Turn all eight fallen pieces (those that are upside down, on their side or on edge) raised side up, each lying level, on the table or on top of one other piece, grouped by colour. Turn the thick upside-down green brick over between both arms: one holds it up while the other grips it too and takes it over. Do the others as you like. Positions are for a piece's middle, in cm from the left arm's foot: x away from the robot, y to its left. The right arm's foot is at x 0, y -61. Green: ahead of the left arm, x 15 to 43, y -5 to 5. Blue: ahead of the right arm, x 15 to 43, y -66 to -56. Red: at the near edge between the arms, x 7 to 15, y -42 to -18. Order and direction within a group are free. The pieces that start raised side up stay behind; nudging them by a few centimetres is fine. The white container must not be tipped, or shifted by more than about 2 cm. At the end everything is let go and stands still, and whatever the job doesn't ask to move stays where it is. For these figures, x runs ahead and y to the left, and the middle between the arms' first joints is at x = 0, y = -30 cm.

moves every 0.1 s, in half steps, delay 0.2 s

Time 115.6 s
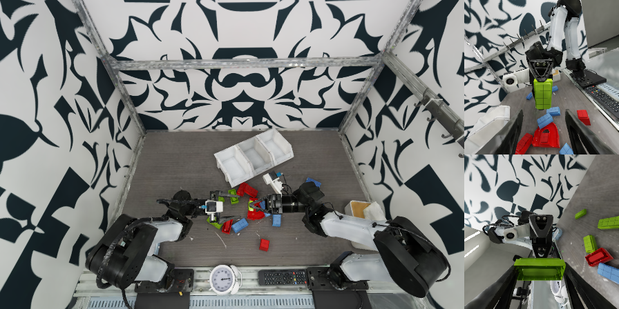C553 R516668324400504500504592538063 L508668323600495499501539408063

L539492504497500494500
L536488506499496494500
L524488508499494496500
L518494509
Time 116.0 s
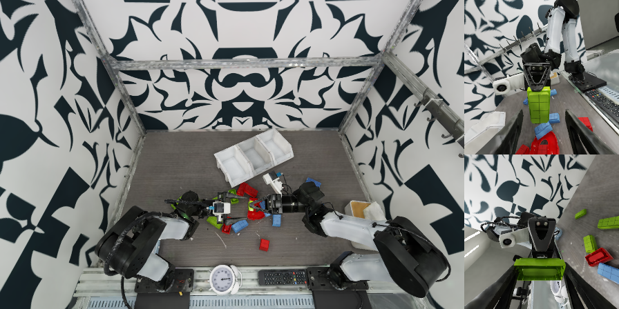C553 R516668324400504500504592538063 L514668322600493496499540408063

L510498511
L506500509
L503504508496498501485
L501506506496500501485
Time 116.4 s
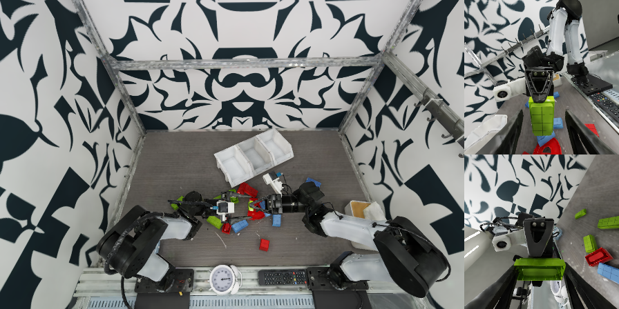C553 R516668324400504500504592538063 L517666322600492498501541409063

L501504504496500501491
hold
hold
hold
